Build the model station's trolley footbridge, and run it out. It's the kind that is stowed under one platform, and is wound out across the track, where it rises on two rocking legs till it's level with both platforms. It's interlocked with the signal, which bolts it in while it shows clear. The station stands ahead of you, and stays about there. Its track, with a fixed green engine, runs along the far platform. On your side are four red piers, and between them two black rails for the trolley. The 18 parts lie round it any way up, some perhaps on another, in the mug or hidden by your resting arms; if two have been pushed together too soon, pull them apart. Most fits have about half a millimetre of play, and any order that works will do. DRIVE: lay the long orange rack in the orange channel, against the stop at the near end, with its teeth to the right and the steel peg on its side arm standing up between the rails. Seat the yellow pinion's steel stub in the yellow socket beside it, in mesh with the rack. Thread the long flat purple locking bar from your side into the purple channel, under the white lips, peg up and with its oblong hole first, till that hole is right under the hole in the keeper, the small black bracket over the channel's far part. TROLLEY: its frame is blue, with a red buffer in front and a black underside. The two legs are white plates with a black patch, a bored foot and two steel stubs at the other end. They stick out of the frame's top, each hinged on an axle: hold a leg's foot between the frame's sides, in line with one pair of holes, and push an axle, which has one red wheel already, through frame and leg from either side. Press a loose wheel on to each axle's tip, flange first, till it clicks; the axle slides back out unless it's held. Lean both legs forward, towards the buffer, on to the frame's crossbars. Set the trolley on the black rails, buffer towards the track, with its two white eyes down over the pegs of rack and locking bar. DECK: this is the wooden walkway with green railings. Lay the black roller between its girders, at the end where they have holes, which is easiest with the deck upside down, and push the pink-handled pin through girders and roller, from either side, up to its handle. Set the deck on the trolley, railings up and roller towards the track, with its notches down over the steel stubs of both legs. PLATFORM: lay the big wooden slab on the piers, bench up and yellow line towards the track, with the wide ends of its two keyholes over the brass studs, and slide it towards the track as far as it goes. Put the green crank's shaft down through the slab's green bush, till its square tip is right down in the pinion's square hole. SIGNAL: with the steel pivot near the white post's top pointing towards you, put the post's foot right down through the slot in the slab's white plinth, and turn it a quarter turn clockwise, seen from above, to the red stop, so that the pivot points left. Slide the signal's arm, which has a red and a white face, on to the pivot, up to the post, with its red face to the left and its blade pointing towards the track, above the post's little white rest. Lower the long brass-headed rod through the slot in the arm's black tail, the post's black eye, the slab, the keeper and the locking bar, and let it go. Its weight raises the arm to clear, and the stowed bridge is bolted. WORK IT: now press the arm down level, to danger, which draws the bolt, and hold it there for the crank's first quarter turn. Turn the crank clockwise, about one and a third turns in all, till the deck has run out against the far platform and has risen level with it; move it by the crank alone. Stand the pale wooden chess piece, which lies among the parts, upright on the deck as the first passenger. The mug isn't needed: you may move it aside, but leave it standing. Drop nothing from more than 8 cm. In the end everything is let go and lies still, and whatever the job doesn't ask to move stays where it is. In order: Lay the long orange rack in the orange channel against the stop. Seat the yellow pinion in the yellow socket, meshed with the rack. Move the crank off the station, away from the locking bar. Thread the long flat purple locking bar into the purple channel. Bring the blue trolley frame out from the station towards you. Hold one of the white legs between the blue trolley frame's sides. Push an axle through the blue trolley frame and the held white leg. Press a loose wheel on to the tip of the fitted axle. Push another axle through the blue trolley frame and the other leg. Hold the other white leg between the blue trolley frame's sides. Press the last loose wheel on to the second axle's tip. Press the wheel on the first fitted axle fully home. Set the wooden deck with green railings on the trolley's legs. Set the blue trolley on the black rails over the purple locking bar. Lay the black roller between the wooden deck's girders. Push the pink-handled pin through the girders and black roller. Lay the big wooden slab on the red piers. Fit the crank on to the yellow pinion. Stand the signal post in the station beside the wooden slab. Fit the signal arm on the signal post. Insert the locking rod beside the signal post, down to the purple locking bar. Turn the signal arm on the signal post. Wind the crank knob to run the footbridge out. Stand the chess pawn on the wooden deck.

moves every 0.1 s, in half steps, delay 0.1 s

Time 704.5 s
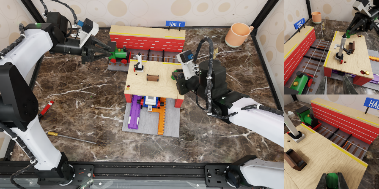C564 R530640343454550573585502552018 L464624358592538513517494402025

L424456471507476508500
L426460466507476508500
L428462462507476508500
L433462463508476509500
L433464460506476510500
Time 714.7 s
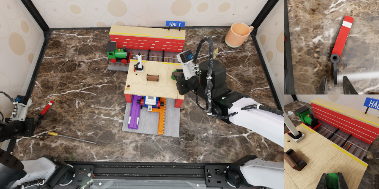C564 R530640343454550573585502552018 L384669304502589545600502492026

L501496504
L500496503
L500496503
L500494503
L500496503
L500496503
L500496503
L501498507
L501500510
L501504513501500502492
L501506513500500500492
L501508510500500500489
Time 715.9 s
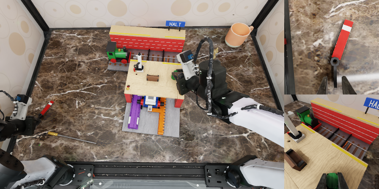C564 R530640343454550573585502552018 L384669305502588547600503491018

L498508504499498498494
L498506501
L500506500
L500506500
L499506498
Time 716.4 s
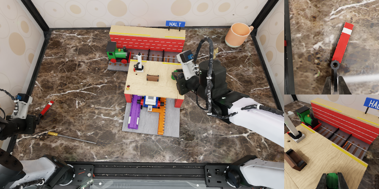C564 R530640343454550573585502552018 L384669306501588547600503492012

L500506497497500500487
L500506497497500500487
L500506497
L500506497
L500506497
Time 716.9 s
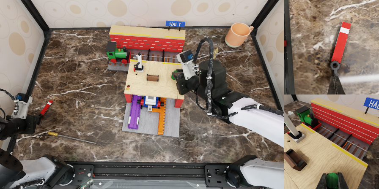C564 R530640343454550573585502552018 L384669306501588547600503492000

L500506497
L500504497
L499504498
hold
hold
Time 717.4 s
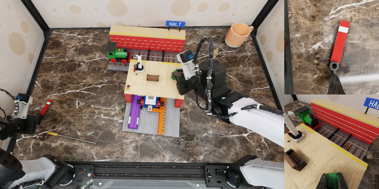C564 R530640343454550573585502552018 L384670306502588547600502491000

L499502498499500498520
L499502498499500498520
L500502497499500498515
L502502496
L502502496
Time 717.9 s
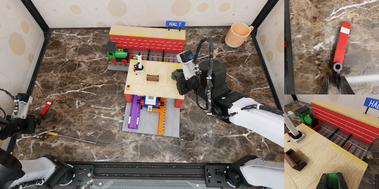C564 R530640343454550573585502552018 L384670307501588547600503491019

L502502496
L502502496
L502502496
L502506496
L502510496
L503512495
L500500500500500500500
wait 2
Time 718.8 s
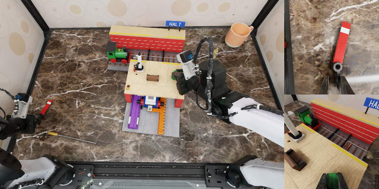C564 R530640343454550573585502552018 L384670307502588548600503491019

hold
L499494498
L499490498
L499486498
L497484500
L497484500501496502508
L496482501503490500508
L497484503504486499505
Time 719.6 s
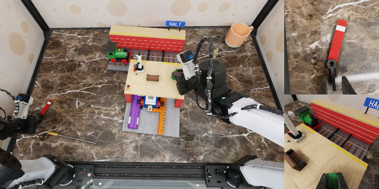C564 R530640343454550573585502552018 L386670306504589546600499492027

L498484501503484497500
L498488501504488499500
L500490500503492500500
L500492500
L497490503
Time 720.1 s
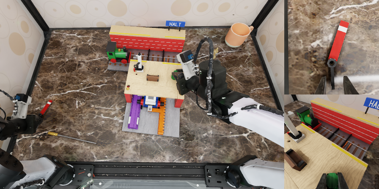C564 R530640343454550573585502552018 L386669306504589546600497498027

L497488503
L497488503
L497490503
L497490503
L497488503504498505500
L497488503504498505500
L497490503
L497490503
L497490503
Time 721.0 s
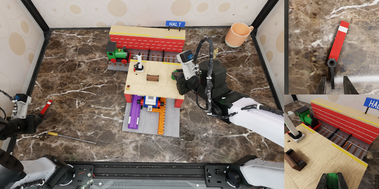C564 R530640343454550573585502552018 L386669306504589546600496499027

L497490503
L497490503
L497490503
L497490503
L497490503
L497490503
L497494503
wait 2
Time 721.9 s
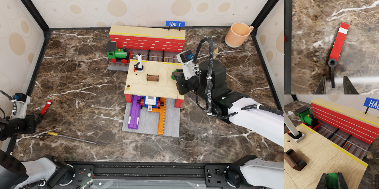C564 R530640343454550573585502552018 L386668306502588548600498499027

hold
L498504501
L497508503
L497512503500500503500
L494514502
L494516502498500504500
L493516504
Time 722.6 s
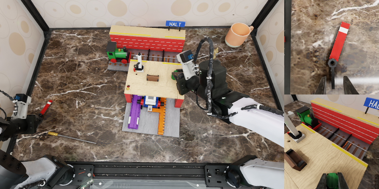C564 R530640343454550573585502552018 L385669306501588548600499500027

L494516505500498503500
L494516502
L496512501
L494508502
L495506504
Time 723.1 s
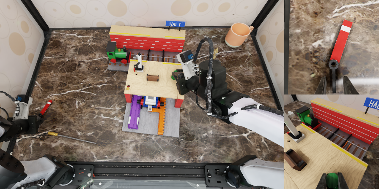C564 R530640343454550573585502552018 L385671306500588548600500500027

L497506503
L498506501
L497506500
L498506501
L498506501
L498506501
L497506500
L498506501
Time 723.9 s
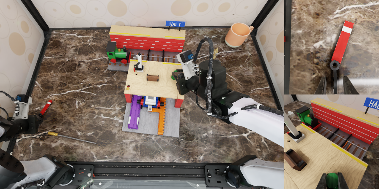C564 R530640343454550573585502552018 L385671306499588548600501500027

L498504501
hold
hold
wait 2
L498504501498500501494
L498504501498500501494
